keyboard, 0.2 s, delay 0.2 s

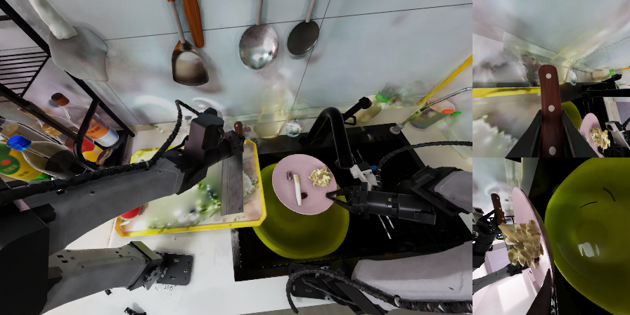R 258 507 132, -77 56 31, 52 83 -21, 5. L -11 455 301, 49 58 65, 77 -64 -2, 27. Camera 551, -3 88 47, 100 4 0

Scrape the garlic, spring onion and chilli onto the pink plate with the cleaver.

R> a19 r1 s2 i1 e1 x5 L> a21 f3 s5 j4 x24
